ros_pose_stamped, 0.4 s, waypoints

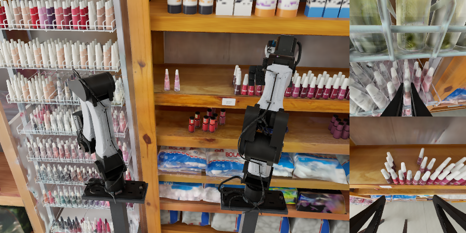R 278 -268 319, 85 3 -53, 2 -100 -2, 95. L 291 342 100, 98 -8 -18, -8 -100 1, 15. Camera -695 -38 749, 85 8 -53, 9 -100 0
right_pose: {position: {x: 0.2783, y: -0.2678, z: 0.3186}, orientation: {x: -0.875, y: -0.006, z: -0.484, w: 0.012}}
right_gripper: {position: 0.0946}
left_pose: {position: {x: 0.2909, y: 0.3419, z: 0.1000}, orientation: {x: 0.766, y: -0.028, z: 0.641, w: 0.028}}
left_gripper: {position: 0.0154}

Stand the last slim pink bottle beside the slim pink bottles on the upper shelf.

right_pose: {position: {x: 0.2784, y: -0.2677, z: 0.3189}, orientation: {x: -0.875, y: -0.006, z: -0.484, w: 0.012}}
left_pose: {position: {x: 0.2891, y: 0.3397, z: 0.1020}, orientation: {x: 0.774, y: -0.023, z: 0.632, w: 0.038}}
left_gripper: {position: 0.0008}
